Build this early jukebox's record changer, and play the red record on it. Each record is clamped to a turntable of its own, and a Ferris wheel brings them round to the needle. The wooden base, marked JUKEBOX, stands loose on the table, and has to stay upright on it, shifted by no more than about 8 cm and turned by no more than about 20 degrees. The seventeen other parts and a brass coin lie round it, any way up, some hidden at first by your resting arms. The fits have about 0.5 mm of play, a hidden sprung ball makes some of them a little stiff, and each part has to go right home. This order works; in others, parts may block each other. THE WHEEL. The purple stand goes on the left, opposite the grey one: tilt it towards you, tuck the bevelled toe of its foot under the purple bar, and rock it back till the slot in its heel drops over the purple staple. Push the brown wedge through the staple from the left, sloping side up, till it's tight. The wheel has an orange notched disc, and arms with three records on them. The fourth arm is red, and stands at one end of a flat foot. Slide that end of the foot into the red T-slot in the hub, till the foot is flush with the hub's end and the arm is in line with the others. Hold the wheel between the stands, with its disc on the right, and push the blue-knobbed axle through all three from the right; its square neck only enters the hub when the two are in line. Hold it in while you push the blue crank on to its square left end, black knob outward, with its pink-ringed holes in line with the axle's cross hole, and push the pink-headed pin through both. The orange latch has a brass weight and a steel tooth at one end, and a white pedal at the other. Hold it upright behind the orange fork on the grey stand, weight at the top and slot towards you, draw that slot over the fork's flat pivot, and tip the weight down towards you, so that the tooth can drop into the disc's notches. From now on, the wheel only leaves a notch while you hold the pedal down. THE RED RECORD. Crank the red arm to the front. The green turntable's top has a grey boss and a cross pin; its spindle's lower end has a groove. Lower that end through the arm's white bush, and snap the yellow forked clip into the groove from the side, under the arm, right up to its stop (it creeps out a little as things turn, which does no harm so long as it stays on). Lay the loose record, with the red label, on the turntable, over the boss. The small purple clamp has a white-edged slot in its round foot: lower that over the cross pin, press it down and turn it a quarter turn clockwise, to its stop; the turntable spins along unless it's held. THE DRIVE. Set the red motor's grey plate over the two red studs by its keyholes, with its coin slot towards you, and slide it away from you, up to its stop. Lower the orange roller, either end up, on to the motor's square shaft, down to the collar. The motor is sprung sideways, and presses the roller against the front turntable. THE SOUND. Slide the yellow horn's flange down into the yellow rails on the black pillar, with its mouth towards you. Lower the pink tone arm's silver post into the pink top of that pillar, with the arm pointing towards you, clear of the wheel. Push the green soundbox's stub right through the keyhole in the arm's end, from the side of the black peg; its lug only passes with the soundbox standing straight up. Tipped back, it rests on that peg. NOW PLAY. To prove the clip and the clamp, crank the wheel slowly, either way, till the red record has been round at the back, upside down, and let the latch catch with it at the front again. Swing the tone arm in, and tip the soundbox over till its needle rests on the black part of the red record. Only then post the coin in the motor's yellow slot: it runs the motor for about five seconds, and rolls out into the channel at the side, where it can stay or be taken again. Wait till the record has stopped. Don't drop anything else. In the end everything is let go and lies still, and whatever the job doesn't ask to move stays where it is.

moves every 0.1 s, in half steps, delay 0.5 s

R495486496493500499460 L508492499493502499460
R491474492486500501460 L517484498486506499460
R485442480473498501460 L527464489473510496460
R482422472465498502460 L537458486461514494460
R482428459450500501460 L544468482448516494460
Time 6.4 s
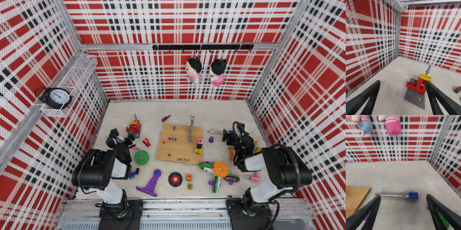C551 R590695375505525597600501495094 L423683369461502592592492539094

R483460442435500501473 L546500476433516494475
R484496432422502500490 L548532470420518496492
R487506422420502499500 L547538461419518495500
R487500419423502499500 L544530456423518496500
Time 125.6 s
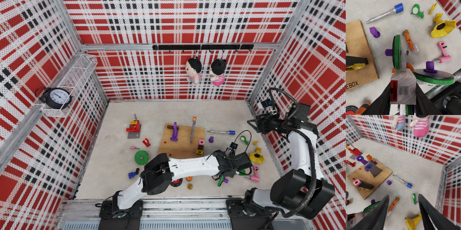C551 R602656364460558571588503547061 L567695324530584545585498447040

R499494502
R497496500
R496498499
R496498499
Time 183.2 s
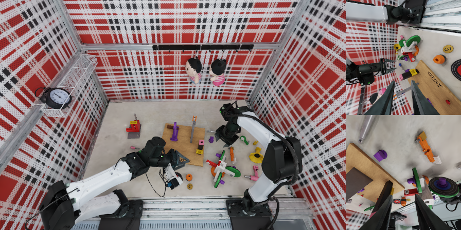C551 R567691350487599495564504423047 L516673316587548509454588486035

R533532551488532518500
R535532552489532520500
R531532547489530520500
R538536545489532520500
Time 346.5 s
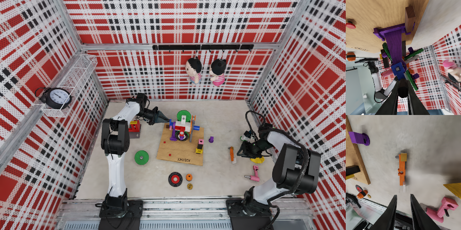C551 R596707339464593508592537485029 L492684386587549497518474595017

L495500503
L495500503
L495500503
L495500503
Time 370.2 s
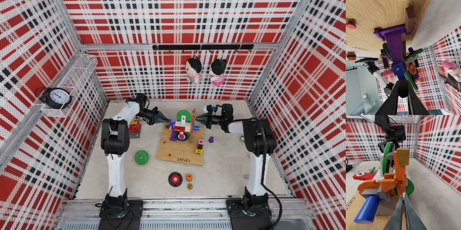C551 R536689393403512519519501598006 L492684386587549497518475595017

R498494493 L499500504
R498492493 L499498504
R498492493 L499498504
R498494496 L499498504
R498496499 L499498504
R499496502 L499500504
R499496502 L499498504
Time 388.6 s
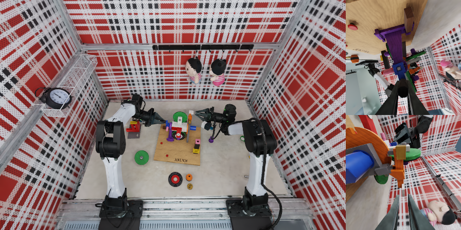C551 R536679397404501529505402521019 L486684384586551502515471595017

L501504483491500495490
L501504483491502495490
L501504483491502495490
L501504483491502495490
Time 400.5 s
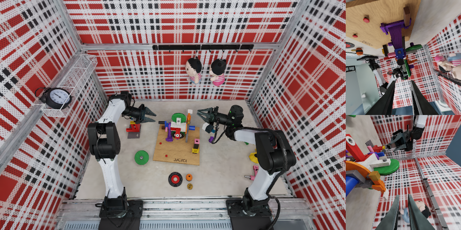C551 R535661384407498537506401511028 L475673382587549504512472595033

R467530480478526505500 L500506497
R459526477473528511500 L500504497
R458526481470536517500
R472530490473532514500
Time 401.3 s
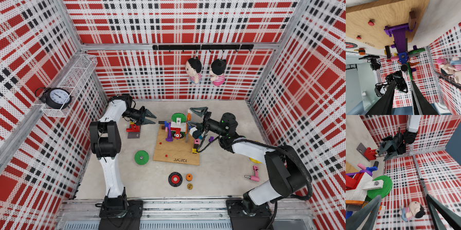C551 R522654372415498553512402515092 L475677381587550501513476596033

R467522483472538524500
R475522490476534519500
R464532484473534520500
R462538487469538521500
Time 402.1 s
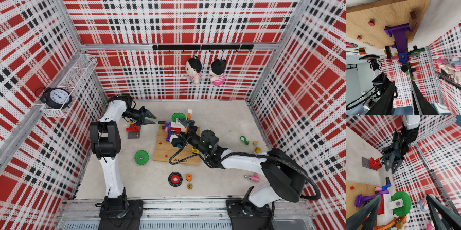C551 R504661359429503570531412535092 L475677381587550500513476596033

R457534480472532518500
R458542481469536519500
R466536488474532515500
R459544477472532516500
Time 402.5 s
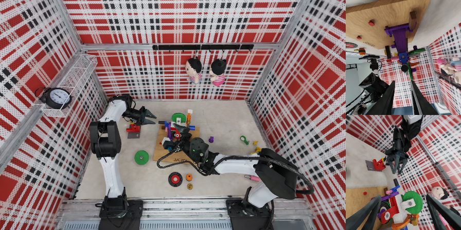C551 R497665354438507578543420541092 L475677381587550500513476596033

R459548477469534516500
R464544484476530514500
R463564479475526511500
R468582482475524508500
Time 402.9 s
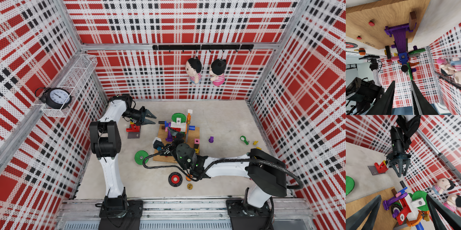C551 R489667349448512584556430545092 L475677381587550500513476596033

R462586484476522507500
R458592478476518507500
R460594480479516506500
R458598481479516506500
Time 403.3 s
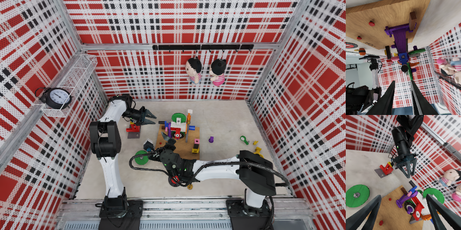C551 R481670344456519588567442546092 L475677381587550500513476596033

R470580486483514504500
R470580486483514504500
R467582483483514504500
R460588483482514506500
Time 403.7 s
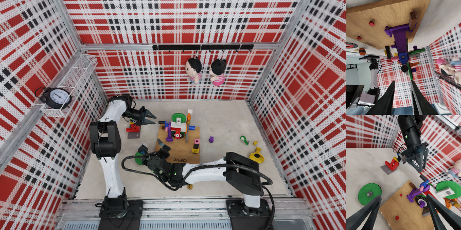C551 R474680341462527589573450547092 L475677381587550500513476596033

R471586481486510501500
R478582482487510500500
R483572486487510500500
R479562488489508501500
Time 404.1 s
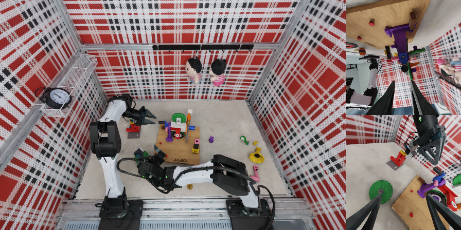C551 R468690339466534587577457547092 L475677381587550500513476596033

R482560488490508500500
R487558487493506496500
R489556488493504496500
R492554488495504496500
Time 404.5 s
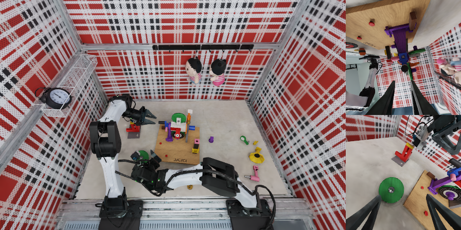C551 R462700336468540586580463547092 L475677381587550500513476596033

R495546491497502495500
R496538492
R498534493
R497532495
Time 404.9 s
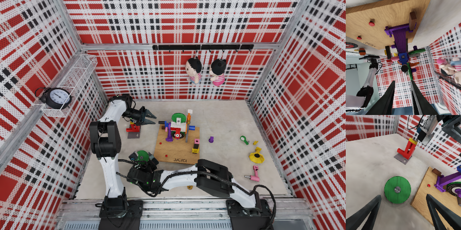C551 R459704335470543585583468546092 L475677381587550500513476596033

R497530495
R497532495
R499530494
R501520496
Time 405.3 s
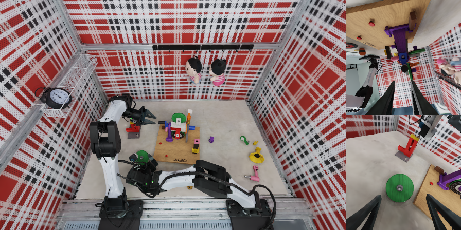C551 R459706334471544585583469545092 L475677381587550500513476596033

R501506498
R499496502
R500494503
R500494503
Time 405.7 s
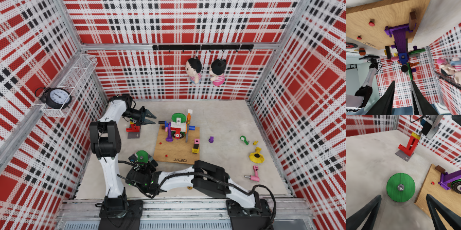C551 R458708334471545584583468546092 L475677381587550500513476596033

R502496501
R500496503
R502496501
R502496501
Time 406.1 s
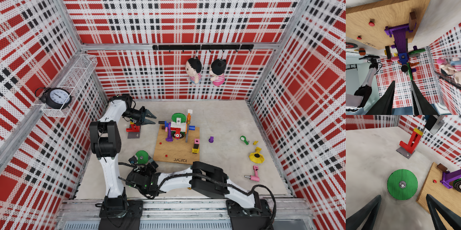C551 R459711333471546584582467546092 L475677381587550500513476596033

R502496501
R502496501
R502496501
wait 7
L477494502505496504500
L458488504509492508500
L432480504515486513500
L412468506521482515500
L408460505527482517500
L410460506529484519500
L411468504528486520500
L412472506525486520500
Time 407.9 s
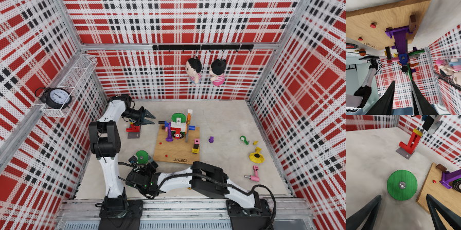C551 R458710334472545585582467546092 L473678381586551502511477597033

L410474506525486520500
L410472506526486522500
L411468504528486523500
L410464506528486523500
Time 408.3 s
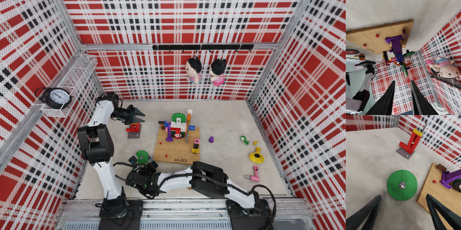C551 R458710334472545585583467546092 L458672382581556517502468595033

L410464506528486523500
L414466507526488522500
L437470507523492519500
L446468509524494518500
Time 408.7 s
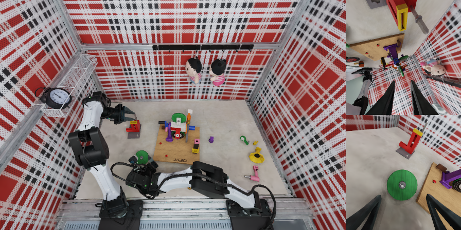C551 R459710334472545584582466546092 L442668383573561532495458591033

L453462510524496518500
L441458511526494519500
L436456512528492520500
L430452512529490519500
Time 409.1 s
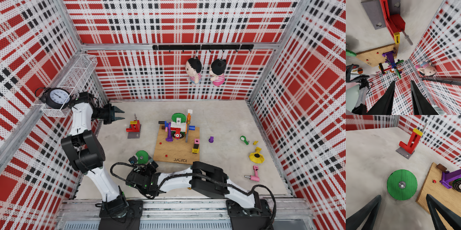C551 R459710334472545584582466546092 L431666382566563541491452588033

L425450513529488519500
L420448512529486519500
L415446512529484519500
L409444513530482520500
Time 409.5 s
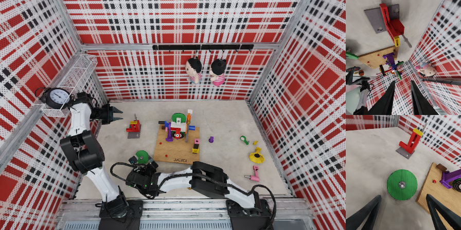C551 R459710334472545584582466546092 L430667382564564542493451587033

L406442513532482521500
L406442513530482520500
L409442513532482518500
L409442513532482518500
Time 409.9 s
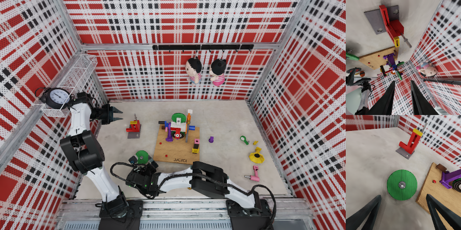C551 R459710334472545585582467546092 L430667382564565541494450586033

L409442513532482518500
L409442513532482518500
L410442514532482518500
L412444513530482517500
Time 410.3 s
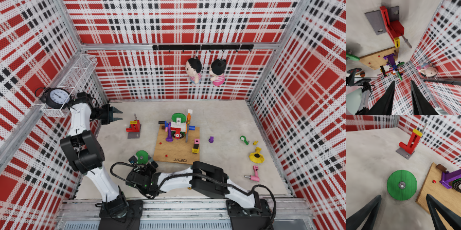C551 R459710334472545585583467546092 L429667382564565541495450587033

L413444514529482516500
R493514518 L415444512529482516500
R487526531497500500500 L413444514529480516500
R484534536 L412444516529480516500
R479542537 L412444516529480516500
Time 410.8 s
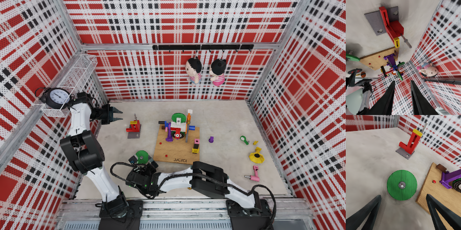C551 R459710334472545585583467546092 L429667382564565541496449586033

R479552532495496496500 L412444516529480516500
R479560522495494493500 L414444517529480516500
R480558515495492493500 L414446517529480516500
R481552513495492493500 L414444517529480516500
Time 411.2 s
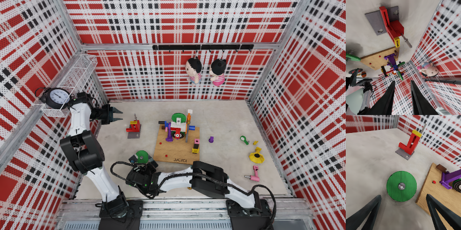C551 R458709335472545585583468545092 L429667382564565541496449586033

R481548513497494495500 L414444517529480516500
R482546516497494495500 L414444517529480516500
R482548516497494495500 L414444517529480516500
R484548513498494493500 L414444517529480516500
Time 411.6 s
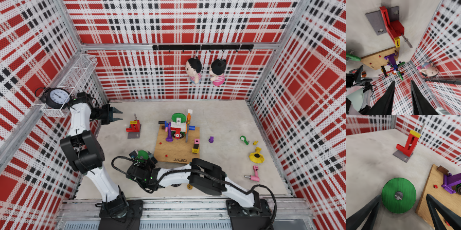C551 R457711340472544585585470544092 L429667382564565541496450586033

R486546507498496493500 L414444517530480514500
R487544503497494495500 L414444517530480514500
R489542501495494493500 L414444517530480514500
R490542500495496493500 L414444517530480514500
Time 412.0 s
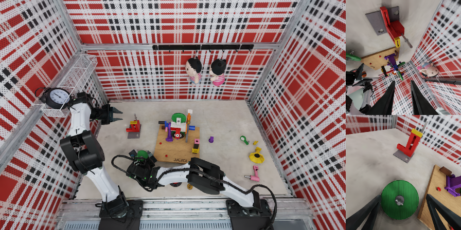C551 R456712343471545585584470544092 L429667382564565541496450586033

R492542501496496492500 L414444517530480514500
R496538502496496492500 L414444517530480514500
R500530500498496493500 L414444517530480514500
R502514501 L414444517530480514500
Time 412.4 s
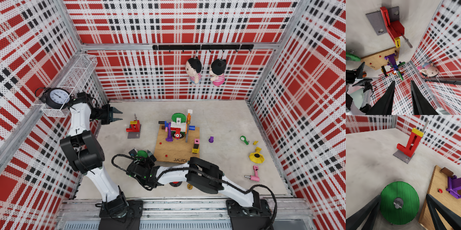C551 R455713344471544585584470545092 L429667382564566541496450586033

R504510501 L414444517530480514500
L414444517530480514500
L414444517530480514500
L414444517530480514500
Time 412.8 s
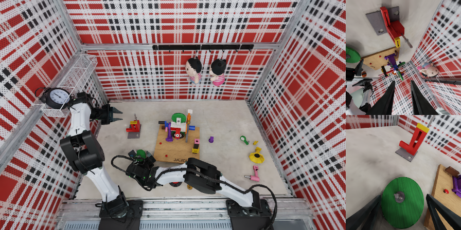C551 R454716344470546584583469546092 L429667382564566541496450586033

L414444517530480514500
L414444517530480514500
L414444517530480514500
L414444517530480514500
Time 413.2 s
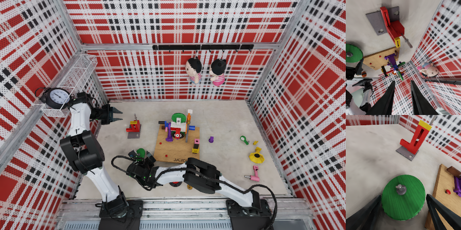C551 R454718344470546583582469547092 L429667382564566541496450586033

R501502498500500500460 L414444517530480514500
R501502498498502499460 L414444517530480514500
R501500498500502500460 L414444517530480514500
R500498500500502500460 L414444517530480514500
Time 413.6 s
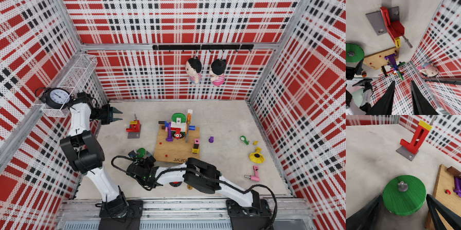C551 R454718344470546583582468547092 L429667382564566541496450586033

R497496500500502500460 L414444517530480514500
R497496500500502500474 L414444517530480514500
R497494500500500503492 L414444517530480514500
R496492502 L414444517530480514500
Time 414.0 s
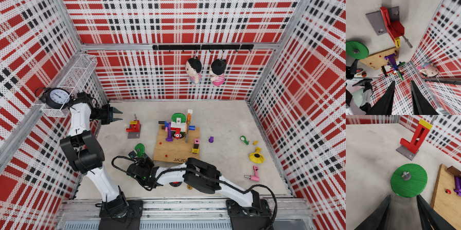C551 R454718344470547583582468547049 L429667382564566541496450586033

R496492502 L414444517530480514500
R496492502 L414444517530480514500
R496492502 L414444517530480514500
R497494500 L414444517530480514500
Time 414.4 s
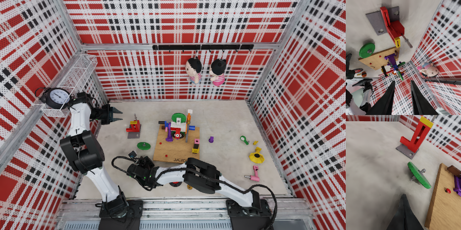C551 R455719344471548583582467547000 L429667382564566541496450586033

R497494500 L414444517530480514500
R500496500 L414444517530480514500
L414444517530480514500
L414444517530480514500
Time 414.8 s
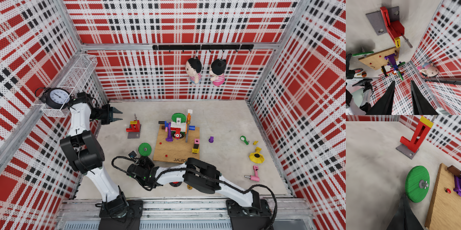C551 R455719344471547583582467547000 L429667382564566541496450586033

L414444517530480514500
L414444517530480514500
L428452515525484513500
L445458514522488511500
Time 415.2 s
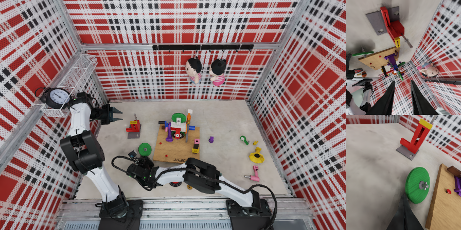C551 R454718344470547583582468547000 L429667382564566541496450586033

L468470510516494506500
L493482505509498502500
R498496499 L520484504507506501500
R497494500 L544488503506512499500
R497496500 L564488504506518499500
R497494500 L580490504506522499500
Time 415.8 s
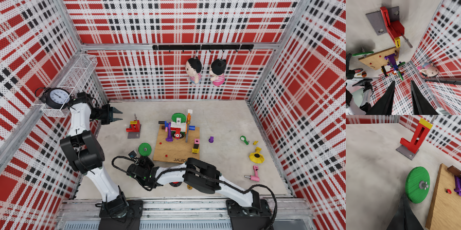C551 R454718344470547583582468547000 L429667382564566541497450586033

R497494500 L590500504500524497500
R497494500 L586522496489522494500
R497494500 L591540490482524490500
R497496500 L585546488478522489500
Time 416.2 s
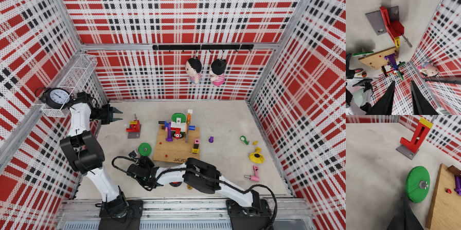C551 R454719344470547583582468547000 L430666382563565541497448586033

R499496502 L584546486478522489500
R497496500 L585546485478522489500
R497496500 L581546484478520489500
R497496500 L579546482478520489500
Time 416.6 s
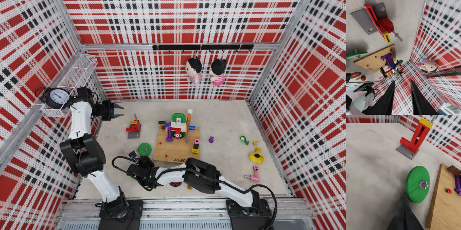C551 R454719344470547583582468547000 L433659384562563546503440580033

R497494500 L579546482476520491500
R497494500 L579546482476520491500
R499496502 L574546483476518491500
L566546482476516491500
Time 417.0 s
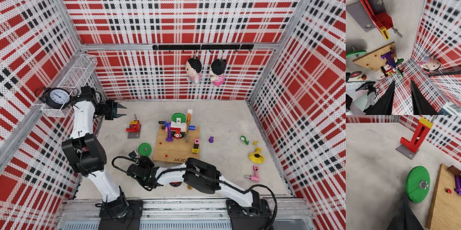C551 R455719344470547583582468547000 L437659384564563544506440579033

L561546483476516491500
L561546483476514491500
L561546483476514491500
L561546483476514491500
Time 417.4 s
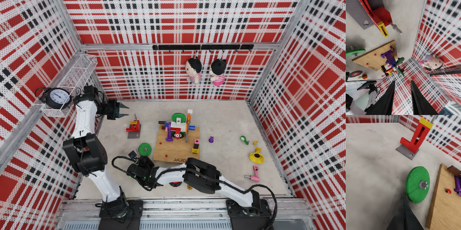C551 R454718344470547583582468547000 L440659384565563542508439579033

L552546484478512492500
L536544485478508492500
L516538490482504493500
L505520494488500495500
L504504495
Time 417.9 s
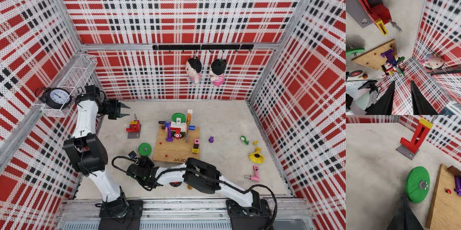C551 R454718344470547583582468547000 L442659384566563540510440579033

L504494498
L503494500
L503494500
L500494500
